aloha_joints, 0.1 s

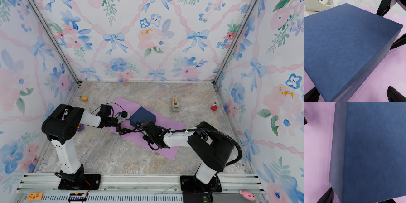R joints 51 96 41 4 18 -18, 281 -40 35, 61 26 -75, 75 -52 42, 57. L joints -14 113 45 14 57 48, 326 79 31, 12 -90 -43, -99 -13 1, 92. Camera -115 -58 822, 62 0 -78, 1 -100 1
[-0.241, 1.969, 0.791, 0.248, 0.995, 0.834, 1.00, 0.893, 1.678, 0.712, 0.067, 0.308, -0.321, 0.63]

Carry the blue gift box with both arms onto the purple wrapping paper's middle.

[-0.176, 1.888, 0.784, 0.112, 1.028, 0.919, 1.00, 0.935, 1.559, 0.660, 0.016, 0.347, -0.275, 0.62]
